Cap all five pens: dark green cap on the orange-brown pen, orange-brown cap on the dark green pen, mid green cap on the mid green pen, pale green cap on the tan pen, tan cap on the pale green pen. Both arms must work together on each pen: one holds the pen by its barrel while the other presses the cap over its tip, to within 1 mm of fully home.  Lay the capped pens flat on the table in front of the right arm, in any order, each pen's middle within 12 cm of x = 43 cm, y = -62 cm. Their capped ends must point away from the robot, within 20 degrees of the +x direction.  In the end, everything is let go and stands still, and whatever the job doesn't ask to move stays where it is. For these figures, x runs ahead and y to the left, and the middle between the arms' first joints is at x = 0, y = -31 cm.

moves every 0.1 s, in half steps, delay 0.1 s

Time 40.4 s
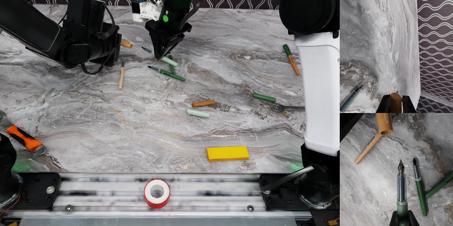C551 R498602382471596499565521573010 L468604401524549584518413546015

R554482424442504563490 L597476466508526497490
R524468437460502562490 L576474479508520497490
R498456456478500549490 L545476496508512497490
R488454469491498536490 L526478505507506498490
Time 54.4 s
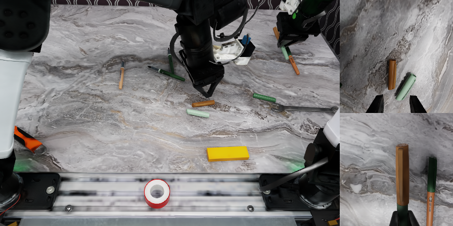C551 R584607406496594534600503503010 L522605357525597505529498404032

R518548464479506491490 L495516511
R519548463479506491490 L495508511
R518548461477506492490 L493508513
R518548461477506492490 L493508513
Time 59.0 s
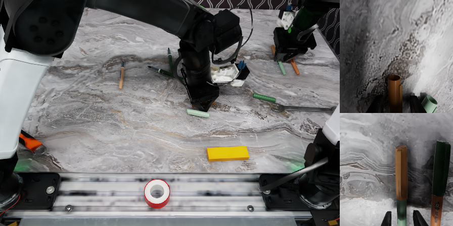C551 R586618403500597525600500501025 L523620359522597504523499403032

R500514503 L506526500499500499480
R500510503 L501532499497500500480
R500486503 L499534496496500501488
R500460503 L494534494
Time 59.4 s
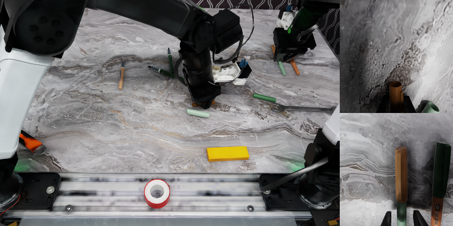C551 R586618404500597525600500501026 L525620360525597506523500403014

R500420503 L493534493496500504494
R502384507 L493536493496500504494
R500384506 L491530492496500504486
R499396499 L490524490496500504490
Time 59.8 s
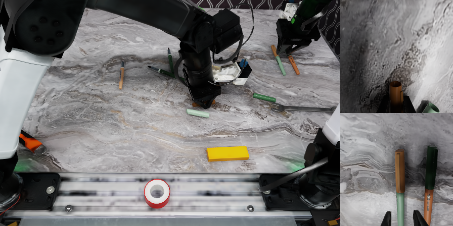C551 R586609405500597524600500500026 L525620360526596506523500403014

R498436490 L483490486496500504490
R498468487 L476456482496500504490
R491482489 L464414477496500504490
R489480495 L456370474
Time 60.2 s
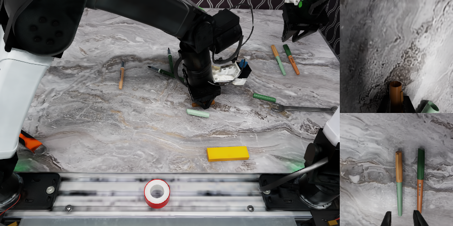C551 R586601404499597523600501500026 L524620359524597505523499403014

R457480492504492499500 L448356494504506493490
R426480485506486500500 L442360517510512481490
R379484470506476500500 L416400553519522471490
R346490461504470501500 L393446571526530467490
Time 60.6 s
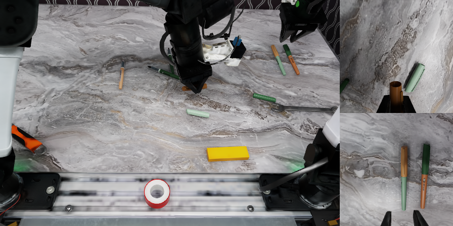C551 R584600402500597523600499502026 L518605360525597506522501402014

R335492458504468501500 L386474590540538464490
R335494461507470501500 L402474605554546458490
R338496461507472501500 L419460616571552458490
R341496461507474501500 L426450623585556460490
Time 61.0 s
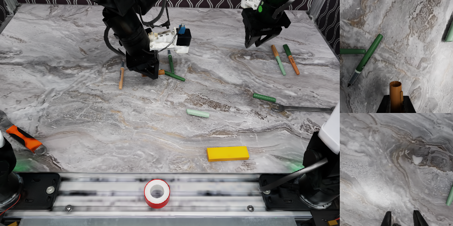C551 R554599394495598521597500524026 L490606374537592515513511401014

R341494461506474503500 L428444627597556468490
R342496459506474503500 L425442627604556478490
R342496462506476503500 L432438623606552488490
R340498468506476503500 L436436619606548496490
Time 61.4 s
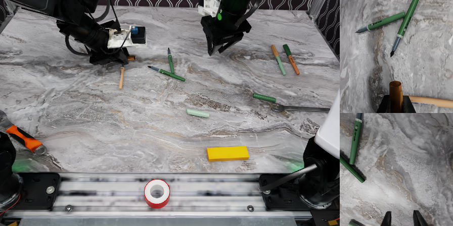C551 R528598385490597521591500542026 L470607391550578537498544410014

R359516476503480500500 L460436597591540501490
R381530480500484500500 L475448575576534504490
R419546492499490499500 L500458547551526502490
R441552504 L513462527535522498490
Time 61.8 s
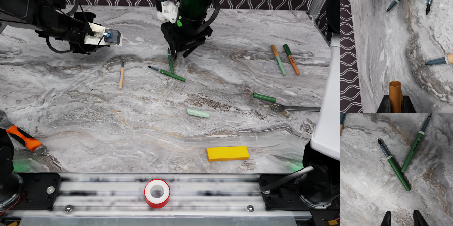C551 R508599380487597521584500554026 L459604404553564556487571431014

R461546512 L520466514524516495490
R469538518506500503500 L519470510517512494490
R473522516506500503500 L517476505510510493490
R479518510 L516478504507508493490
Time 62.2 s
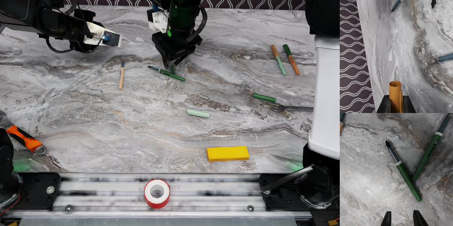C551 R502605380487597519584500555026 L459602407556558559481578441014

R482518505 L516478504507508493490
R483516503 L514480505507506493490
R483516503 L514480505507506493490
R483516503 L514480505507506493490
R483516503 L514480505507506493490
R483516503 L516480504507506493490
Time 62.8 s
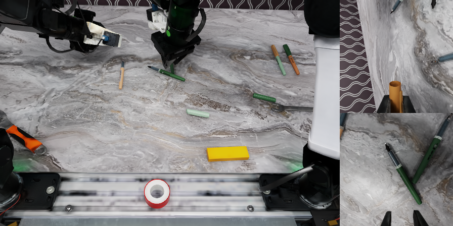C551 R502605381487597520584500554026 L459601407556558559480579442014

R483516503 L513482504504506493490
R484512502 L510486501503504494490
R489504503 L509488503503504494490
R493496504 L509488503
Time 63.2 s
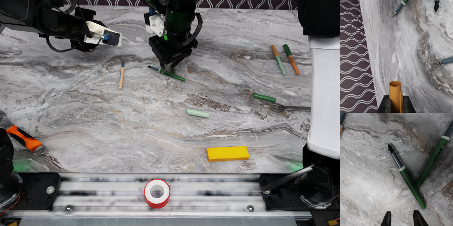C551 R501608380488597520584500555026 L460600407558556559480580443014

R497496506 L506490503
R499496504 L506490503
R497496503 L506492503
R497496503 L504492501
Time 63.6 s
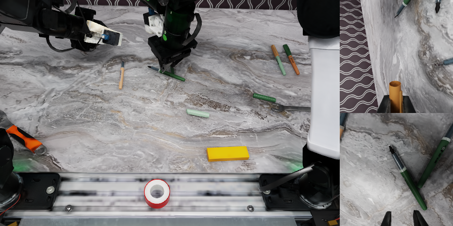C551 R500608381487597520583500555026 L460600407559555559481580444014

R500496503 L504492501
R499496501 L504492501
R499496501 L504492501
R499496501 L504492501
R499496501 L503494503
R499496501 L503494503
R499496501 L503494503
R499496501 L500496503
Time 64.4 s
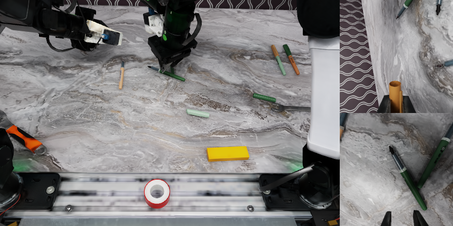C551 R500608381487597520584500555026 L461600407560555559481581444014

R499496501 L500496503
R499496501 L500496503
R499496501 L500496503
R500496506501490501500 L500496503
R503496508500480500500 L500496503
R507498515500454500500 L500496503
R510498521497432500500 L500496503
R516504524497424500500 L500496503
R517508519497424500500 L500496503
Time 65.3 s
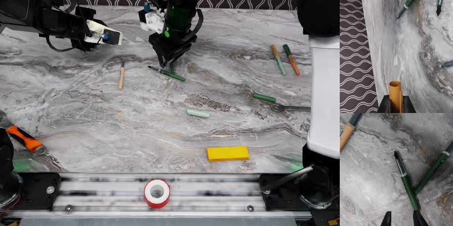C551 R500606384483597520571498570026 L461599407560554559481581444014

R514514503496438499500 L500496503
R507514493493452499500 L500496503
R503512489492470500500
R504510490492482500500 L500496503
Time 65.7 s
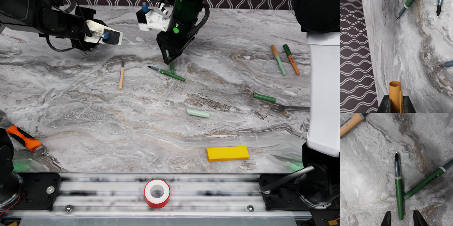C551 R502606387479596516551497586026 L461599407560554559481581444014

R507510490492490500500
R508510491492494500500
R508510491492496500500
R510510493492496500500
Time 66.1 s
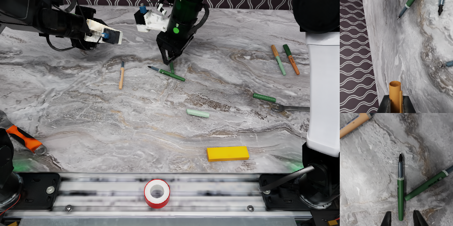C551 R501606387478596515547497588026 L461599407560554559481581444014

R508508494494498500500
R506508494494498500500
R504508493494498500500
R504508493494498500500
R504508493494498500500
R504508493494498500500
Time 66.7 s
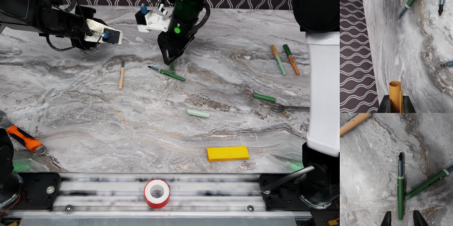C551 R502606386478597514546498589026 L461599407560554559481581444014

R506508494
R504508496
R504506496
R503504497
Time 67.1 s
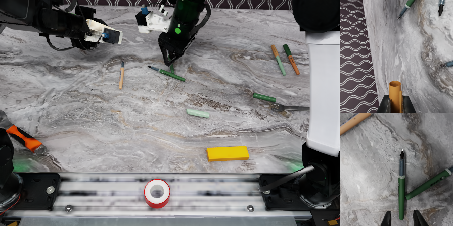C551 R502607386478597512545499589026 L461599407560554559481581444014

R503504497
R503504497
R503504497
R503504497
R503504497
R503504497
R503504497
R503504497
R503504497
R503512503
R504518507
R499538513
R492554517
R488558519
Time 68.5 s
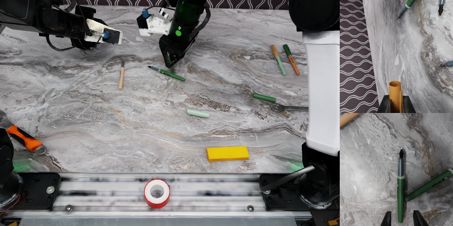C551 R502610387478597511545500589026 L461599407560554559481581444014

R488556516
R492546511
R495538509
R496532504
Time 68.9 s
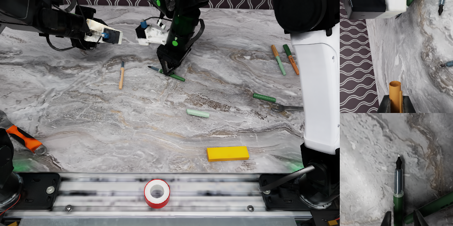C551 R501618389478597510545501589026 L461599407560554559481581444014

R501538501
R506542497500500497483
R506538497500500497483
R507534498500500497490
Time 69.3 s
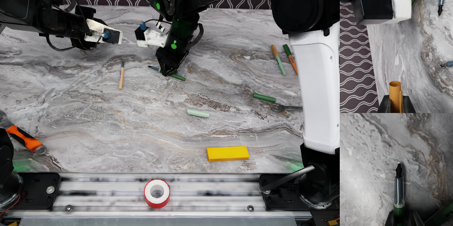C551 R500620390476596512545500589015 L461599407560554559481581444014

R510534496
R511536494497502494500
R513536493497502494500
R514532491496502493489
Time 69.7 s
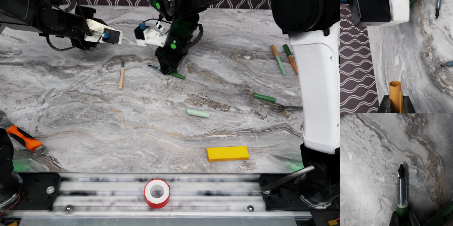C551 R499620390475596513545500590011 L461599407560554559481581444014

R515526490496502493489
R519492483496502493490
R524458475496502493490
R532414467496502493490
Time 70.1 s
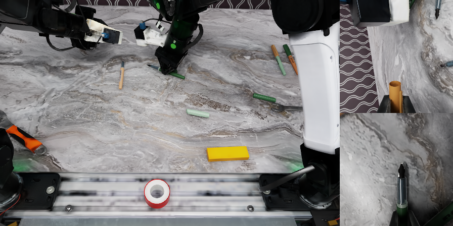C551 R499620390475596512545500590010 L461599407560554559481581444014

R535370461497502494490
R528358465492506506490 L518502490500504500490
R522364468485510516490 L535500481500510500490
R524414451460520531490 L577502457500522500490
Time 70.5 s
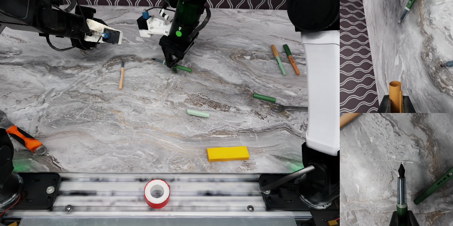C551 R503607386476597507545504589010 L461599407560554559481581444014

R528460436434528540490 L613502437500532500490
R523482427425534547490 L630500425500536500490
R513488423423536551490 L624500423500536500490
R500488428434528545490 L592500439500528500490
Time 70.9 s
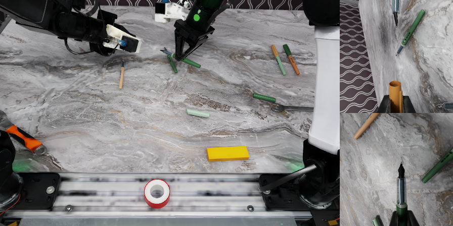C551 R508602381460591487554535577010 L479599399569554548472581448014

R490480441450522541490 L567502453500520500490
R485472461469514529490 L536500474500510500490
R485474472481510520490 L520500485
R488474483490506513490 L508500494
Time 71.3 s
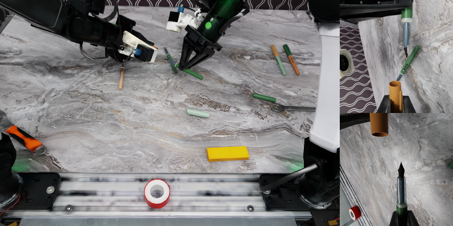C551 R509603374444578472555559559010 L489599392574554540467581452014

R493478485495504509490 L507500496
R496480487496502507490 L507500496
R497480489497502506490 L506500494
R497480489497502506490 L506500494
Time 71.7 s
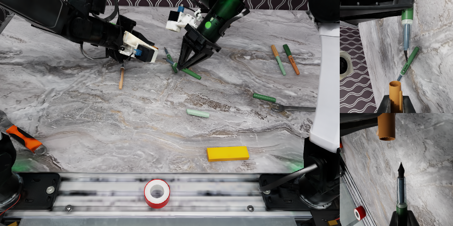C551 R508602373442576471554562557010 L489599392574554540467581452014

R497482489497502506490 L504500496
R497482489497502506490 L506500497
R497482489497502506490 L506500494
R500482489 L504500496
R500482489 L504500496
R498482490 L506500497
R500482492 L507500496
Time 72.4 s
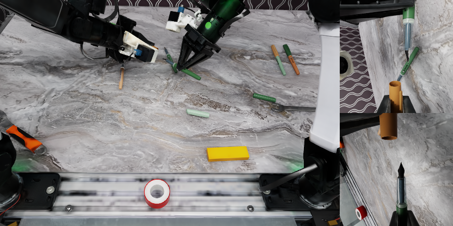C551 R508602373441576471553563556010 L489599392574554540467581452014

R500482492 L506500494
R500482492 L504500496
R500482492 L504500496
R500482492 L506500497
R500484494 L506500497
R500488497 L506500497
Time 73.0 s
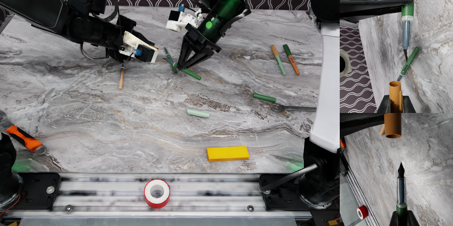C551 R508601372441575471553564556010 L489599392574554540467581452014

R500496497 L504500496
L504500496
L504500496
L504500496
L504500496
L503500497
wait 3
L503504494499500501490
L503506491497502503490
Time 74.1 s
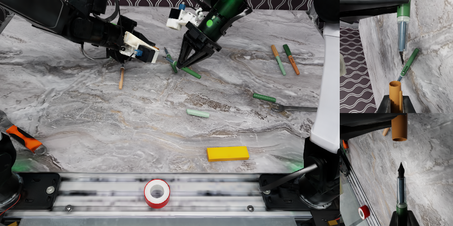C551 R508600372440575471553564556010 L490599392574554539467581452014

L503510489496502504490
L501512487493502504490
L500512489493500504490
L500510492496500504490
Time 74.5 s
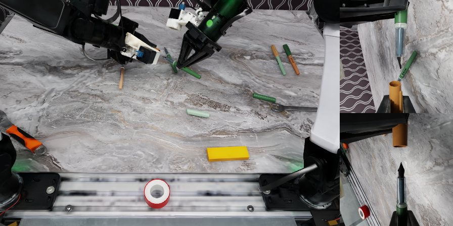C551 R508600372440575471553564556010 L491600390575555538466580451014

L497508494
L497506497
L497506497
L494506497
L497506497
L496506499
L496506499
L496506499
L496506499
L496506499
L496504499
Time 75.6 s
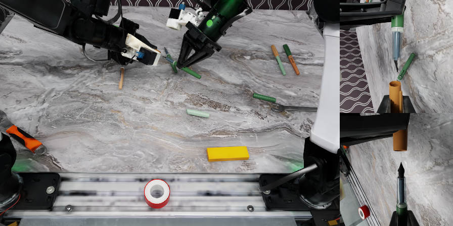C551 R508600372440575471553564556010 L491600390575556537465580451014

L497504500
hold
hold
hold
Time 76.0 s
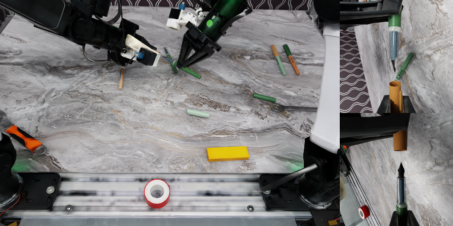C551 R508600372440575471553564556010 L491601389574557537464579450014

L500500500
L501500499
L506500494500502500490
L510500490
L511500488500504500490
L512500487500506500490
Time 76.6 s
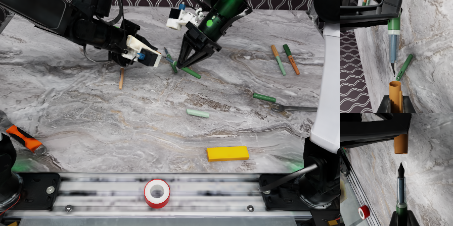C551 R508600372440574471553564556010 L492601389574557536464579450014

L512500487
L514500486500506500490
L517500486500506500490
R497498506 L517498486500506500490
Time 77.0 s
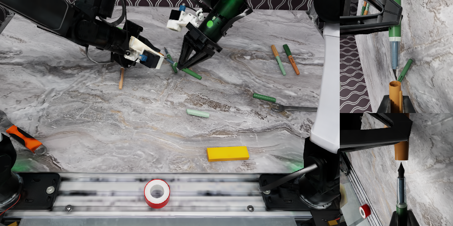C551 R508600371440574470553565555010 L494601387575557534463579451014

R497498506 L515500484500506500490
R497498506 L518500481500508500490
R497498506 L524500475500510500490
R497498506506498503490 L528500471499512499490
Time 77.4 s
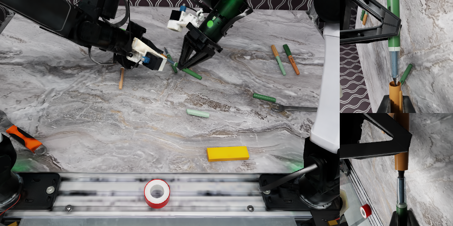C551 R509600371440574470554565553010 L496601386575557533462579452014

R496498507507498501490 L526498470500506500490
R495498509509496503490 L525498468501500501490
R488492516513496507490 L529496458503498503490
R482488522517494511490 L529496453503496503490
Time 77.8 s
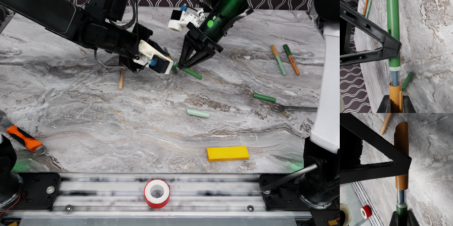C551 R509600372440575471555565552010 L500601383574558533461578452014

R479488524519494512490 L523498453
R481488526520494511490 L513500463499502499490
R479488527516498510490 L515502464497506497490
R479488527516500510490 L515502464496508496490
